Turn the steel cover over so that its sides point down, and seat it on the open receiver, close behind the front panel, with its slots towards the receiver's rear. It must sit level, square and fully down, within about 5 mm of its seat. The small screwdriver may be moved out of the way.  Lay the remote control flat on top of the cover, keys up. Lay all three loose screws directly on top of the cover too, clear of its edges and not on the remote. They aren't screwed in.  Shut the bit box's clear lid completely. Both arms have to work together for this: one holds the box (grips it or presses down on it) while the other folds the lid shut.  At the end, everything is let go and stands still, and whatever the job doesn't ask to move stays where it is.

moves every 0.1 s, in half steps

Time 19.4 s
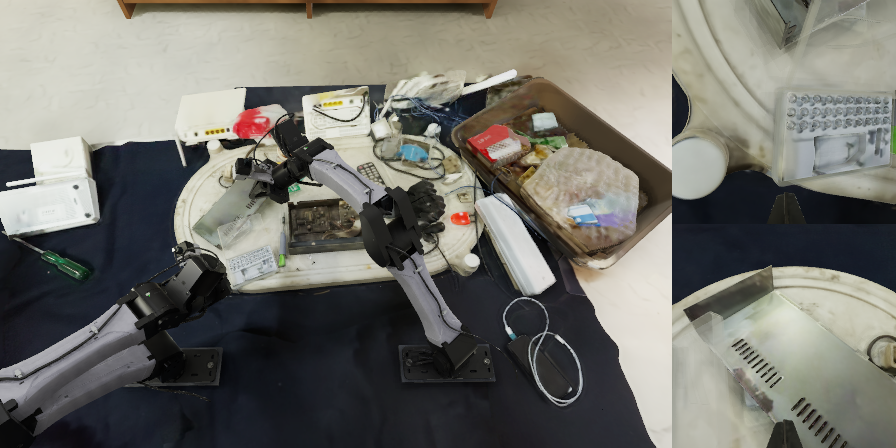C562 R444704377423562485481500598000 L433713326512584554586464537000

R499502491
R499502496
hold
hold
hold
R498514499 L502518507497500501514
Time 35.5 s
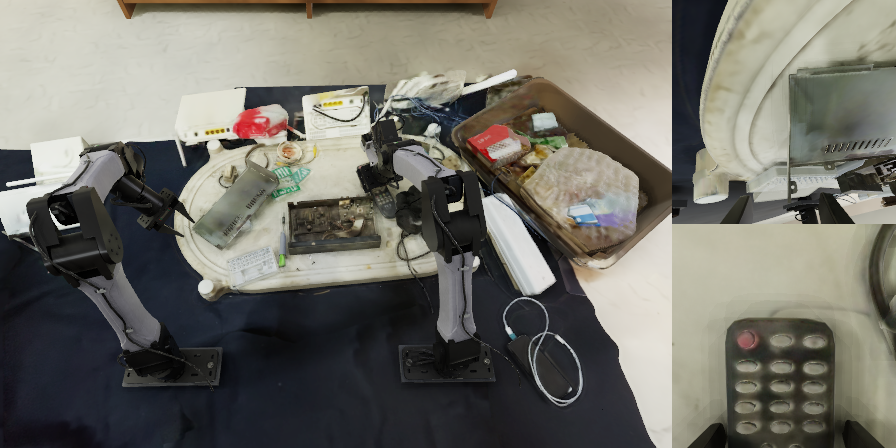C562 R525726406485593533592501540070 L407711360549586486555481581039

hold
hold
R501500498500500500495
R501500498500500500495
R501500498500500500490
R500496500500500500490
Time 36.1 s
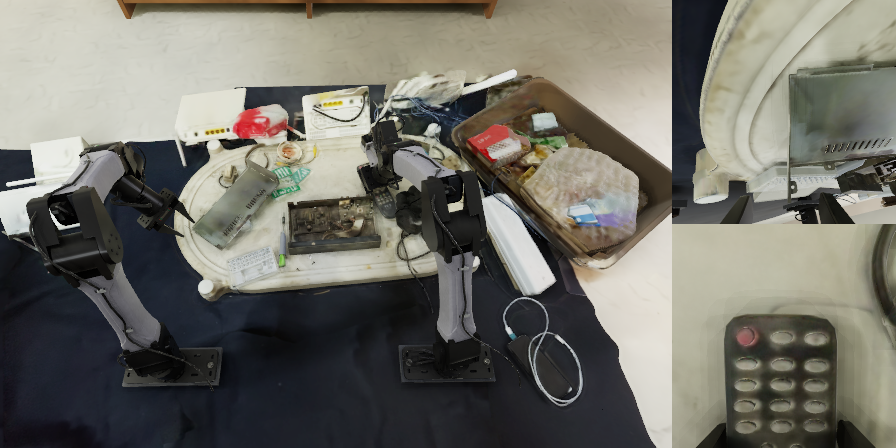C562 R525727405485593533592501540059 L407711360549586486555481581039

R499496502500500500490
R499496502500500500490
R499496502500500500490
R499496502500500500495
R499496502500500500495
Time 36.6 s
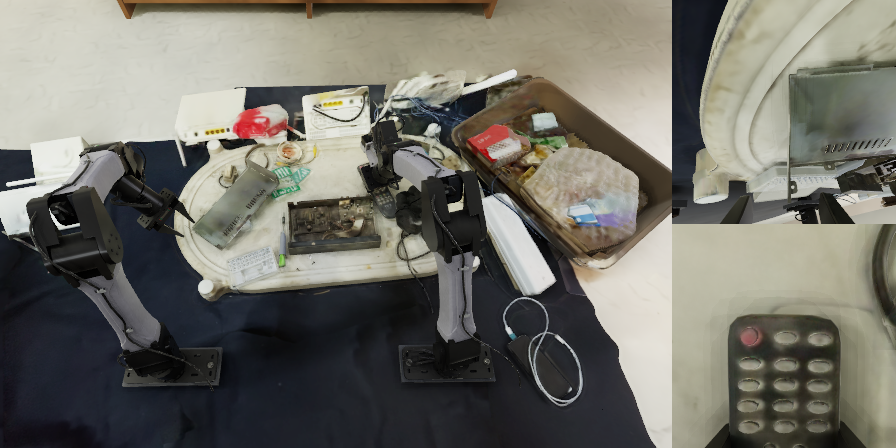C562 R525727405485593533592501540054 L407711360549586486555481581039

R500488511500500500495
R501480520500500500505
R501482528
R503486529
R505494521
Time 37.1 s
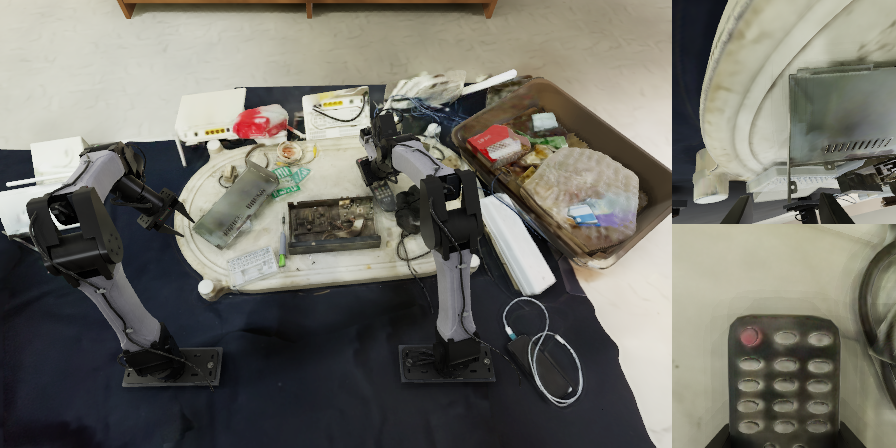C562 R524724410484592535591500540054 L407711360549586486555481581039

R507500515
R510504514
R510506514
R511508512
R509506510
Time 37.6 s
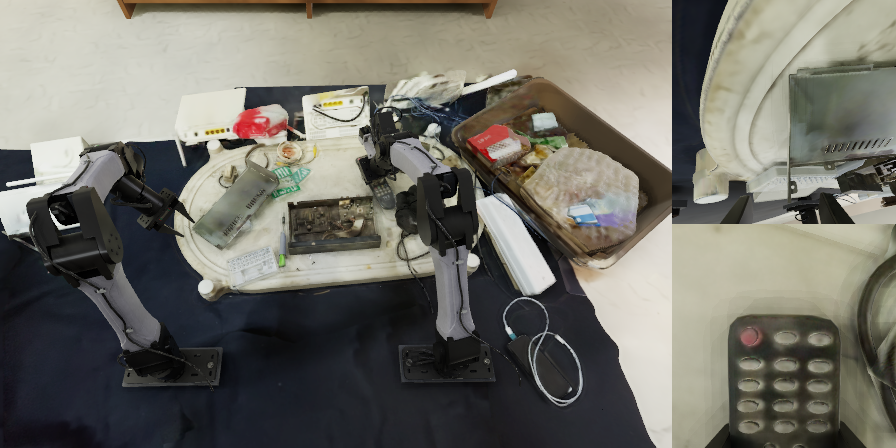C562 R524726412485593534591500541054 L407711360549586486555481581039

R508500507
R509498505
R509498505
R509498505
R509498505
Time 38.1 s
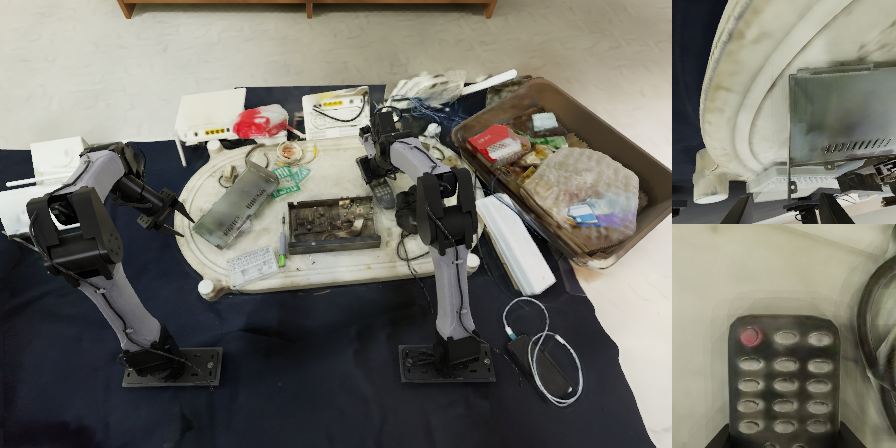C562 R524727413485593533591500540054 L407711360549586486555481581039

R507498505
R504498501
hold
R497498497
R496498499
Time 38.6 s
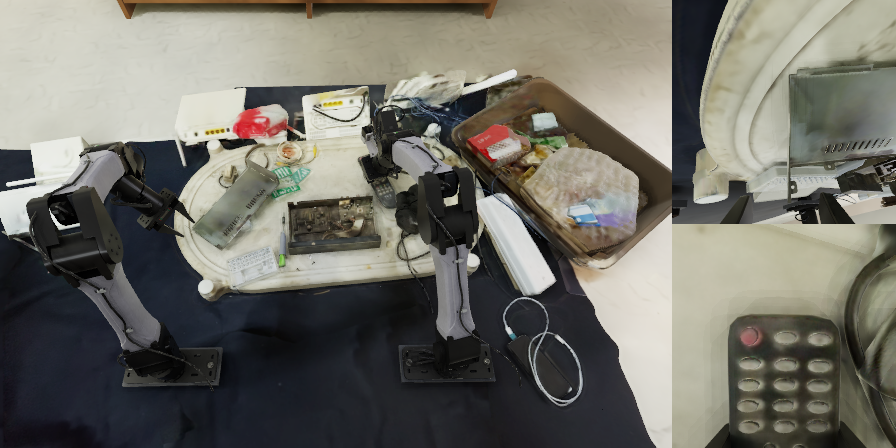C562 R525727413485593533592501540054 L407711360549586486555481581039

R496498499
hold
R498498499500500500516 L515518499
R498498499500500500516 L529538497501500503500
R498468499500500500511 L536548496
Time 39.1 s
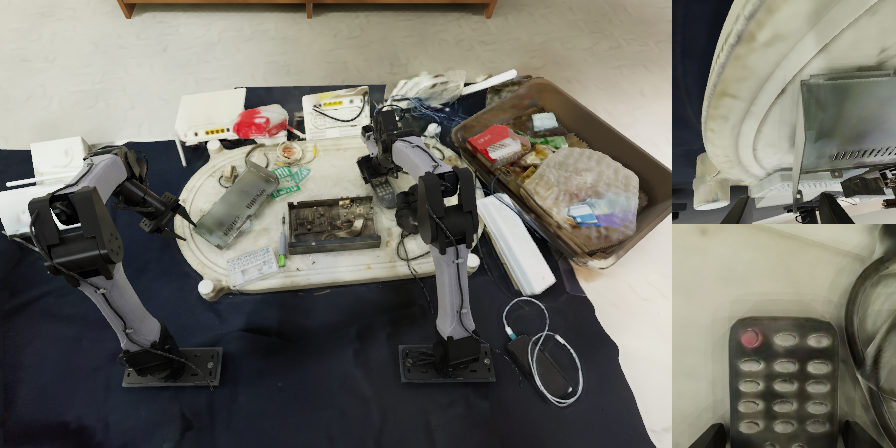C562 R525726413485593533592501540069 L408715358550586485555483582039

R499440497 L537546503
R499440497 L527528514508500503500
R496428482499508504500 L522522516508500501500
R494420464495516507500 L522522514508500501500
R491412461495520507500 L523524508
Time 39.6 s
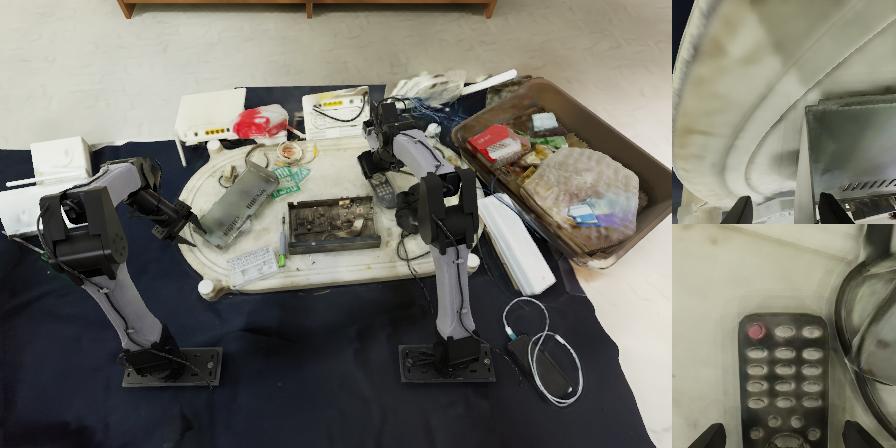C562 R525721413485594530592502538069 L411721357548586485555483582039

R484394454498532512500 L521516507
R476388447500542517500 L515506512
R470394434497550520500 L511502510
R472410422495554521500 L511502506
R479430416489556519500 L511500504
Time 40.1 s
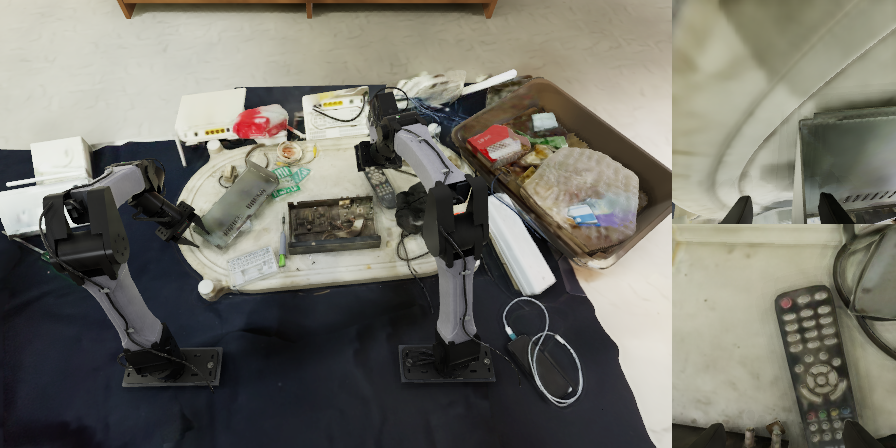C562 R521705404483593532598513515069 L413723358547587486556482581039

R481442415486558521500 L511500504
R483444417486560521500 L509500503
R481440415486560521500 L506498502
R483436416489560519500
R483436416489560519500
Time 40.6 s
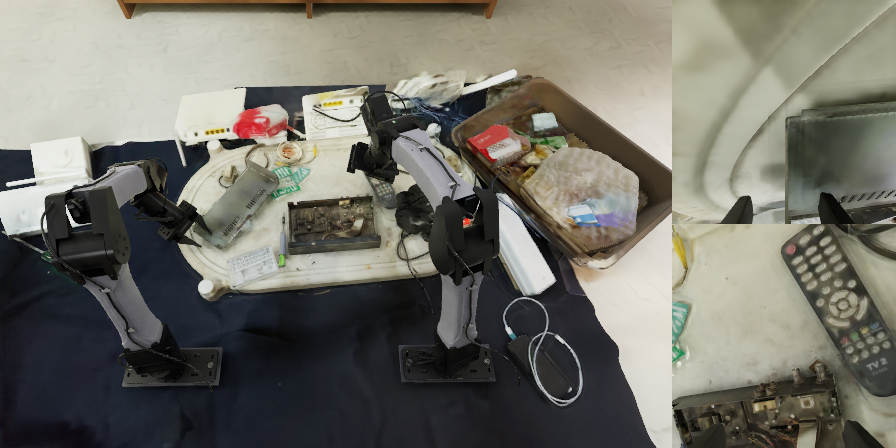C562 R516696391481594529595525482069 L414723358548587487556482581039

R486440414487560519500
R488442415487560519500
R490446414485562518500
R490448414486562516500
R492448414486562516500
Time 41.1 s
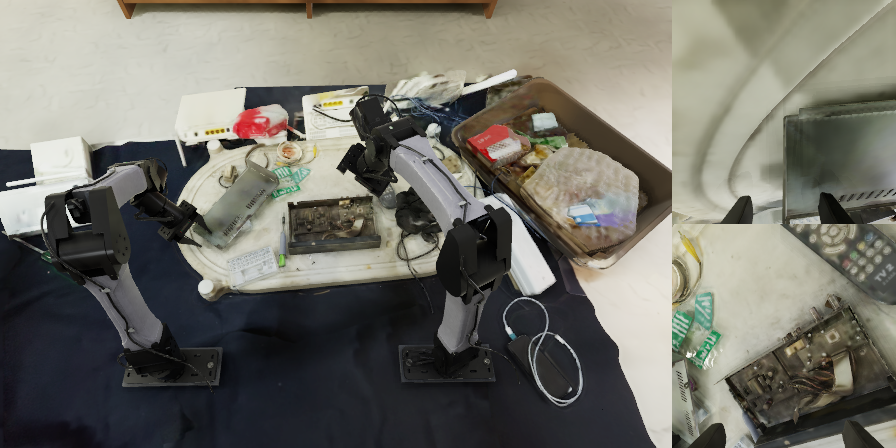C562 R510686379478593529581534452069 L414723358548587487555481581039

R495450413486562516500
R499452415486562514500
R504454418487558512500
R508466435491548507500
R514472443492542506500
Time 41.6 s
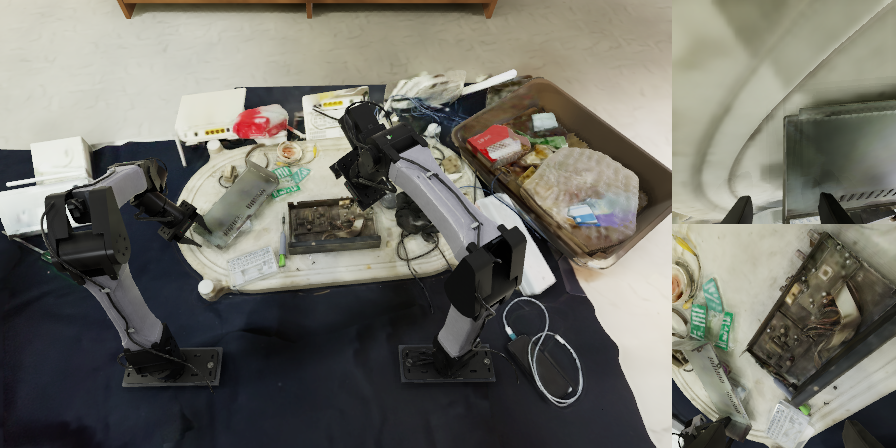C562 R505678368475593528561538430069 L414723358548587487555481581039

R515478452492538504500
R514478454495534502500
R514478456496530501500
R516478461498526499500
R518478466501524498500
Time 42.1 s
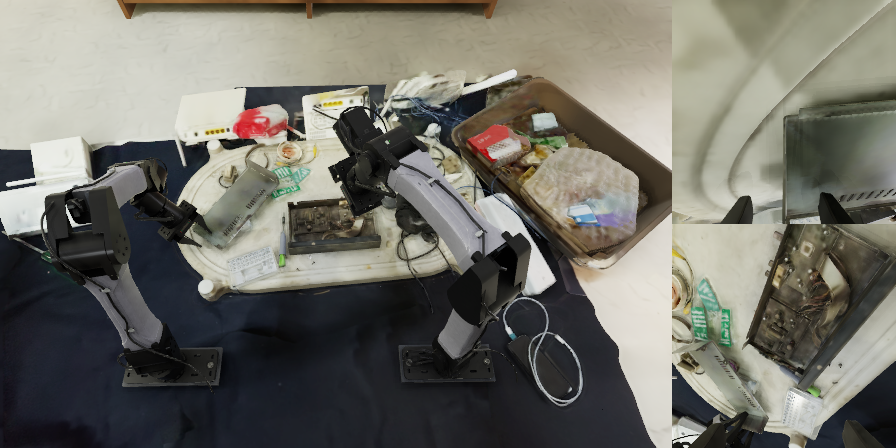C562 R503675362475593527546536419069 L414723358548587487555481581039

R519478471501522498500
R517476470503520499500
R517476470503520499500
R518476474504516499500
R520478480505512498500
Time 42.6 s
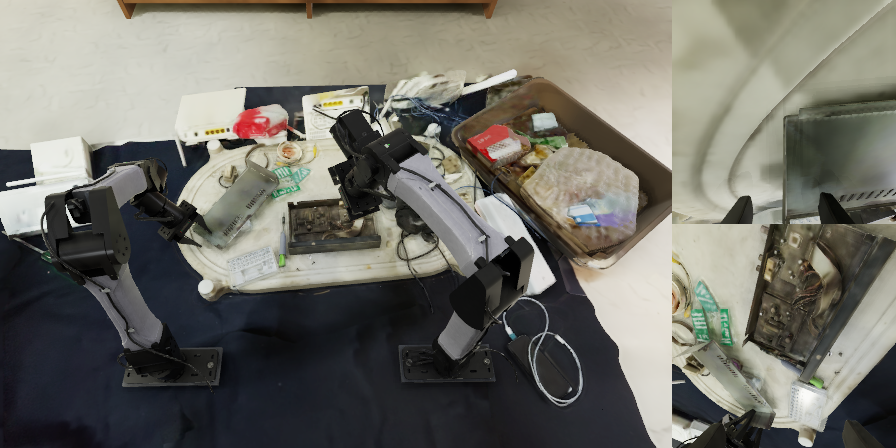C562 R502674359475593527539535415069 L414723358548587487555481581039

R521482484506510496500
R521484484504508495500
R520486486504508495500
R520484486506506496500
R517486489506506496500
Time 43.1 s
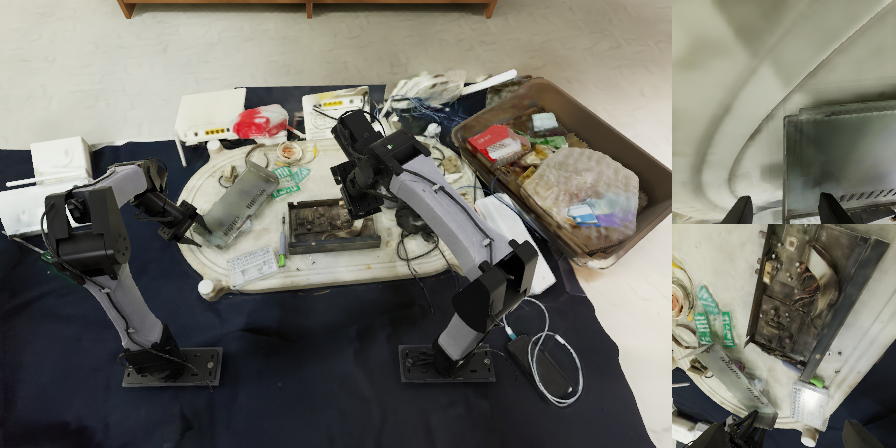C562 R504671358476593529537536414069 L414723358548587487555481581039

R512492489504504495500
R508506494
R505514498
R502512501
R499508502
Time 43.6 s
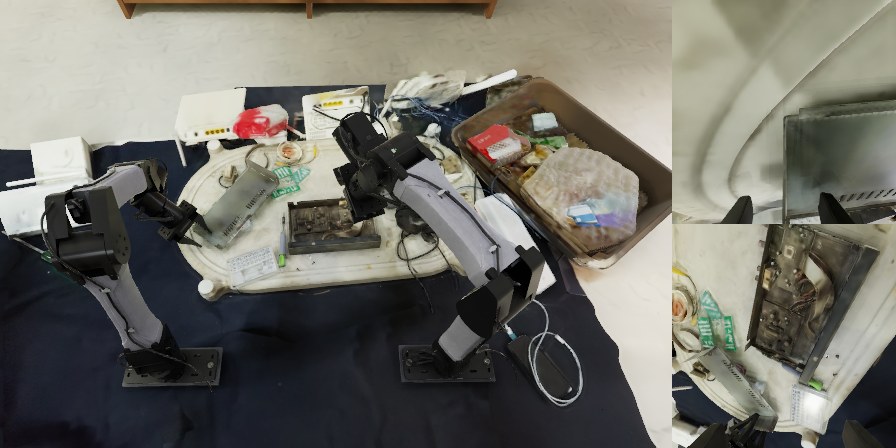C562 R505670357478593530536537414069 L414723358548587487555481581039

R497504501
R497504501
R497504501
R497504501
R497504501
R497504501
R497504501
R497504501
R497504501
R497504501
R497504501 L500500500500500500461
R497504501 L500500500500500500461
L500500500500500500483
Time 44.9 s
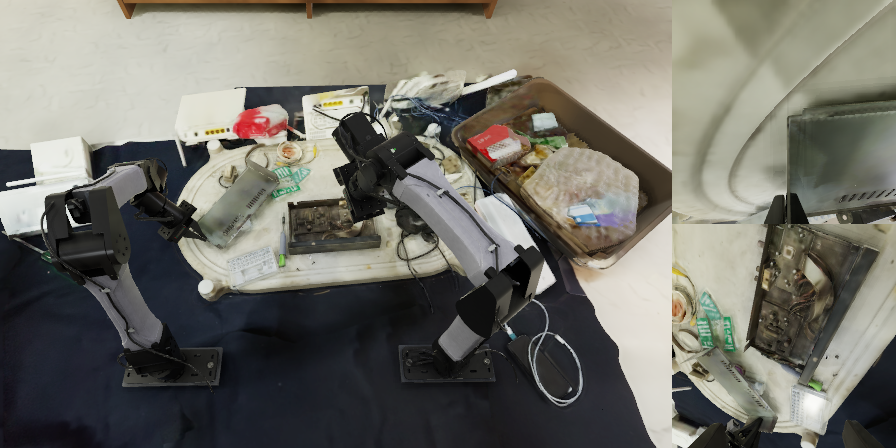C562 R505671357479593530536536414069 L414723358548587487555481581002

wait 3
L500478500
L500456500
L500432500
L499410502
L501398504
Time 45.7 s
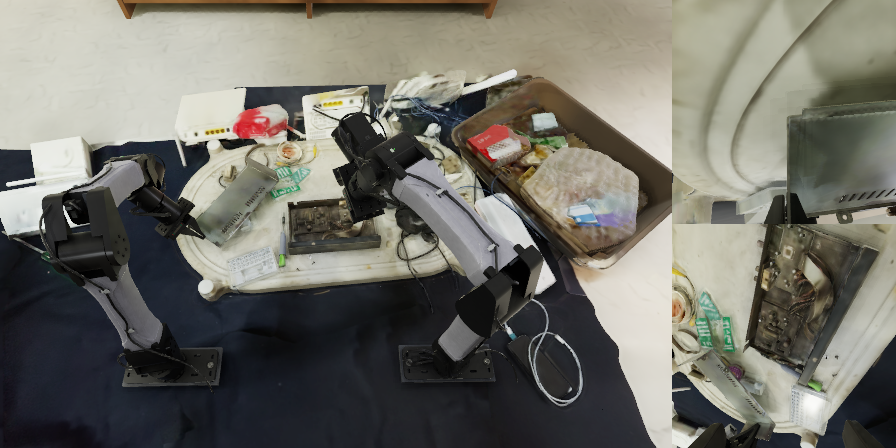C562 R505671357479593530536536414069 L414717358549586485555483582002

L499396502
L501422498
L501450496
L502470494
L500474500
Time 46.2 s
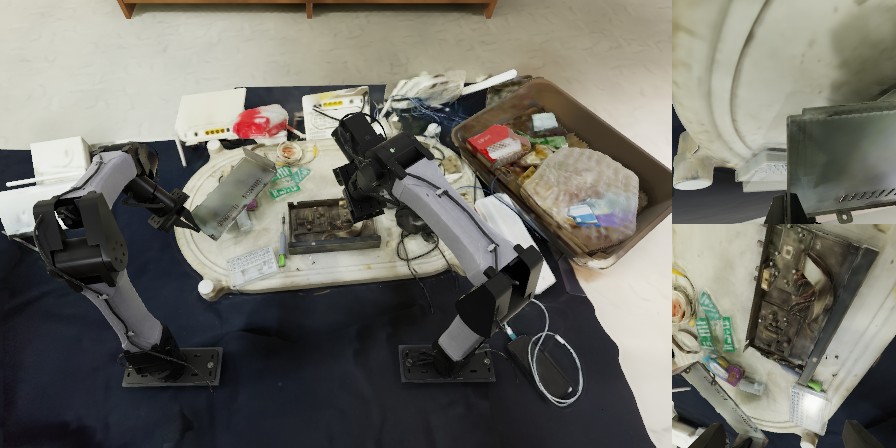C562 R505671357479593530536536414069 L414709357549586484555484582002

L501476504
L500476506506500500498
L500478506508500501499
L500482506506500500499
L501490504
